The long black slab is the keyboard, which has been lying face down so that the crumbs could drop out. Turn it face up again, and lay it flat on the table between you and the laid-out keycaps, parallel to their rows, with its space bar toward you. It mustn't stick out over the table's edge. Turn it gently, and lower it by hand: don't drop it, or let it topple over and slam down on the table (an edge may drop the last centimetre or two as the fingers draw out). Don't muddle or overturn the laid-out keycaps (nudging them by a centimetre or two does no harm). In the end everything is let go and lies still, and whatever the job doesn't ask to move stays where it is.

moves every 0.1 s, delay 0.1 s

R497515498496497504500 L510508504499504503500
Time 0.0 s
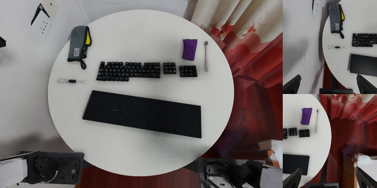C568 R593568303503588547600500493092 L414566308500589547600502496092

R494530496492494508500 L521516509498509507500
R494529497493494508500 L519514509498508507500
R491530498493492509500 L518514509499508508500
R490533498493490511500 L519517513499508510500
R490534499492490511500 L521519512498509510500
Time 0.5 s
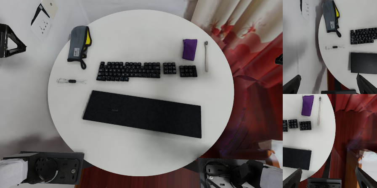C568 R592578300494593536600508496092 L422572311500590544598508484092

R489536499492490512500 L522521512497509511500
R487536499493490514500 L524521513498510512500
R488532498495491513500 L522519512499509511500
R486531496495492515500 L523520510499510511500
R485531494496493516500 L526521508500511512500
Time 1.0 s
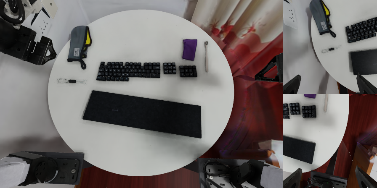C568 R588594298477595521597524502092 L433581316496591540592519467092

R486526495497494515500 L523518506500509511500
R484526492497495517500 L524518503501510511500
R481527489497495519500 L526518502503511512500
R483524490497496517500 L523516500503510511500
R482522490499496518500 L524517497503509511500
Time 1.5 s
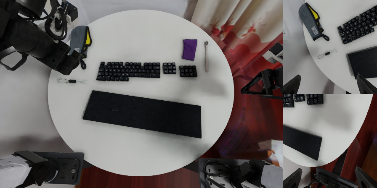C568 R583607292457590510590543502092 L446590316491591541582530452092

R481520489500496519500 L526517496505510512500
R481519488500497518500 L526516495505510511500
R481515490502497518500 L526516493505510511500
R481512490503498518500 L527516493506510511500
R482510491504499517500 L527514493506510511500
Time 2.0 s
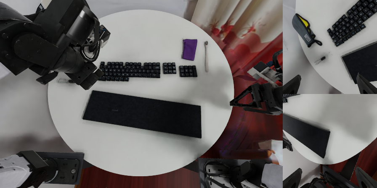C568 R576616285439579503579561501092 L458598313487588547568542440092

R481507490504501519500 L526515491507510511500
R480505488504502520500 L528515490508511511500
R482503491505503518500 L524513490507510510500
R480501490505505520500 L523513489508510510500
R478501488505507522500 L525514487509512510500
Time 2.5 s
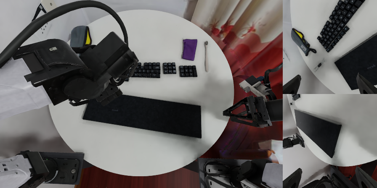C568 R569620278423564503564577497092 L471605307486583554550553431092

R482500492505506518500 L519510490508509508500
R483499493505507517500 L517510487509510509500
R482499493505508517500 L519510483511512509500
R486500496504507514500 L515508486509510507500
R488502500505505510500 L513508483510511507500
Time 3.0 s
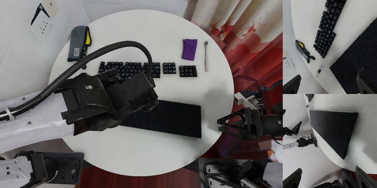C568 R562622271411545509544589490092 L481612299489576564532563429092

R490504503506505507500 L516507479512512507500
R490503502504504506500 L514506479511512506500
R490507503504503504500 L514505478512512506500
R490513505504502503500 L514505475514513506500
R491511504501502503500 L514504477513512505500
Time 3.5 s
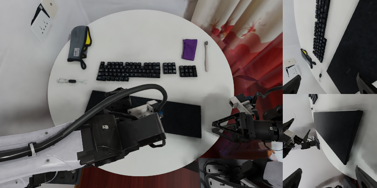C568 R558625271409540514539592493092 L487616289496568573514573433092

R492508503499503504500 L512504478512511504500
R494506503500503503500 L511503481512510503500
R495505503500502504500 L511503480512509503500
R496503503500502503500 L508501486510506502500
R496502503500502503500 L507500490509505501500
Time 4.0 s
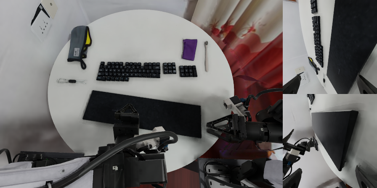C568 R557630271409539514538592493092 L492620278506560580498580440092

R496501502 L507498492508504500500
R497500502 L506499492507504500500
R497500502 L506499493506504500500
R497500502 L505499494506503500500
R497500502 L505500494506503500500
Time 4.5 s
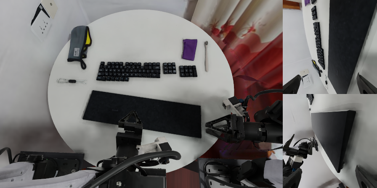C568 R556631271409539515538592492092 L494621274510555583493583445092

R497500502 L505500493506503500500
R497500502 L505500494505503500500
R497499502 L504498497504502499500
R497499502 L503497499504501499500
R498499502 L502497500504500499500
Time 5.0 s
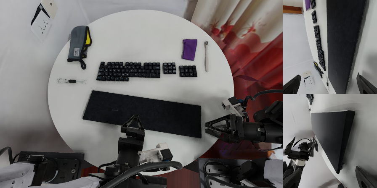C568 R556632271409539515538592492092 L496622272513553584490585448092

R498499502 L502497500503500499500
R498499501 L502497500503500499500
L502497500503500499500
L502497500
L501498500
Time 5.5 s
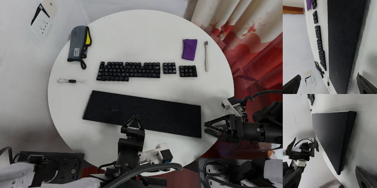C568 R555631272409537516536593492092 L496622272513551585489586450092

L501498500
hold
hold
hold
R495501502500499500500
R490502504500498500500
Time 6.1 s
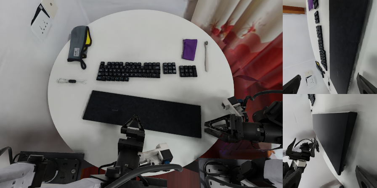C568 R555631272408537516536593492092 L496621272513550586490587451092

R487501504
R487501503
R487501502497500498500
R486501501496500498500
R487502499495500498500
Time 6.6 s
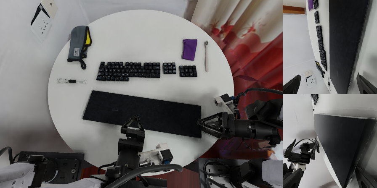C568 R549632274408535515535594497091 L496621272513550586490587451092

R488502498493501498500
R492502498493502498500
R494501497493501498500
R497496497494501498500
R498491498496501498500
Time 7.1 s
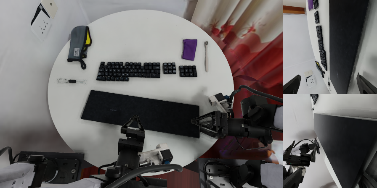C568 R545632275408536514535593495091 L496621272513550586490587451092

R499482501
R498474502
R498464505
R498456509503501500500
R499453512505501501500
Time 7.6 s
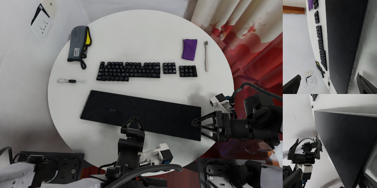C568 R544624272409539512537592489091 L496621272513550586490587451092

R499454512505501501500
R499467511505501501500
R500478510506501501500
R500486508504501501500
R500487507504501501500
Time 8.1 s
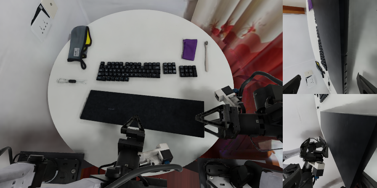C568 R543615273409539512538592490091 L496621272513550586490587451092

R500487507504501501500
R500487507504501501500
R500489506503500501500
R500493504
R500496502
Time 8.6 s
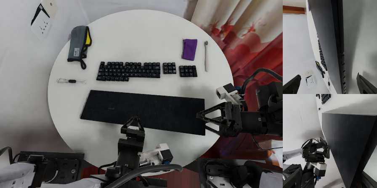C568 R543612275409539514538592491091 L496621272513550586490587451092

R500498501
hold
hold
hold
hold
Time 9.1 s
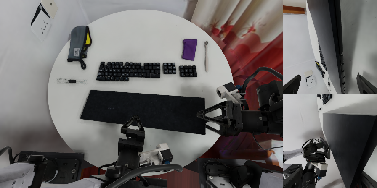C568 R543611275409538514538592492091 L496621272513550586490587451092

L502509507
L504518513
L500525520500499504500
L490531525500499510500
L488528526500500511500
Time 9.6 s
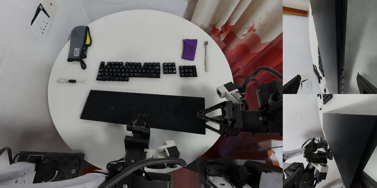C568 R543611275409538514538592493091 L502624275518548586499587451092

L488523526500501511500
L487520525499501511500
L487519523499501511500
R500511500 L486517515499502511500
R500521500 L486516507498502510500
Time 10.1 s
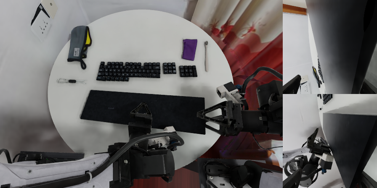C568 R543611275409538514538592493091 L503627284516548586499588452092

R500533497 L485515503498501509460
R500541492497501501500 L486513502498500507460
R500541490496500500500 L486512502499499507460
R501539488495500500500 L486509502500499506460
R502530490496500499500 L488507502500499505460
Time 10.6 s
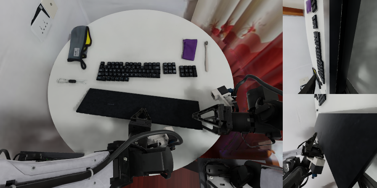C568 R543623277408536515536593495091 L502630284516550585493586450031

R504524489497500498500 L490503502501499503478
R513517488498500497500 L491502502501498503479
R521513487498500496500 L490502502501498503479
R526508490503498495500 L491502502501498503490
R528506494509495492500 L492502502501499503490
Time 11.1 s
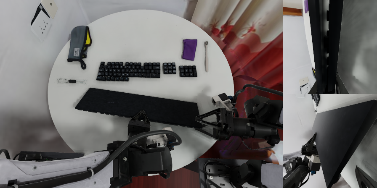C568 R547626275407532516529594484091 L502631284516551585492586450021

R524495492510493491500 L492496503496499503490
R519484488508492491500 L492490504490499504490
R518480489507492491500 L496483505484499503490
R519481490507492490500 L503479505481500501490
R520485494507493487500 L506477506480501500490
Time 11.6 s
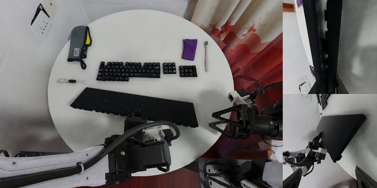C568 R556616275407531519529595487091 L498629285510561579489579440021

R520488496507493484500 L506475507479502499490
R521489500506495481500 L502473512478503499490
R523490502504496479500 L497471516478504499490
R524491505503498476500 L495469520479505498490
R525492508502500475500 L494468522479505497490
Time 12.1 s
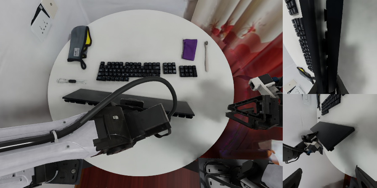C568 R565607281413544524545589502091 L492623290502583556487555418021

R525493510501503474500 L498466521480503495490
R526495512501504473500 L504464520482502493490
R526496512500505474500 L511465519483499491490
R523497511499505476500 L515468518484498490490
R518502505496505482500 L516474514489499490490
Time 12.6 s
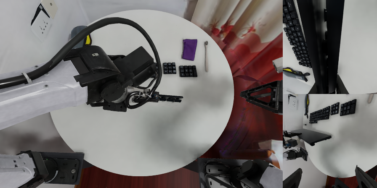C568 R574600289430563535569571511091 L483616298493596527490526404021

R519501505497505482500 L515475514489497490490
R521499507498505481500 L512473514487494491490
R518500505498504484500 L512474515489494491490
R512503499497504488500 L515477514493496490490
R509508496495503492500 L515479510495497491490
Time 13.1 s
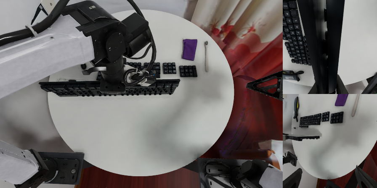C568 R579596293442572539580559510091 L480611303491599507501507400021

R507507496496502493500 L514480507495498491490
R507507496496502493500 L514482508496498491490
R507507497496502493500 L514484507498499491490
R506506497497502494500 L515485505500500492490
R504504497498501496500 L515486503501501492490
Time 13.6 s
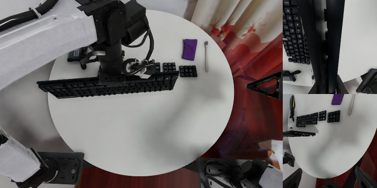C568 R580597293446575538582556508091 L480609305492600499506499400021

R503503498 L514486503502502492490
R501503499 L514487504502502492490
R500502499 L514487504502502492490
L512488503502501493490
L508492501501501496490
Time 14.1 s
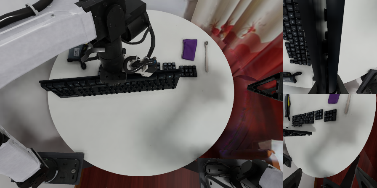C568 R581598292449577538584553507091 L482607305496600499505499400021

L504495500
L503497500
L501498500
hold
hold
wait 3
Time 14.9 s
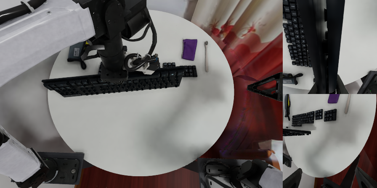C568 R581598292448577538584553506091 L484605306499600500505500400021

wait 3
L500499500500495500490
L500500500500489500490
L500500500500480500490
L499501499500472500490
L499500499500461500490
L499501499500453500490
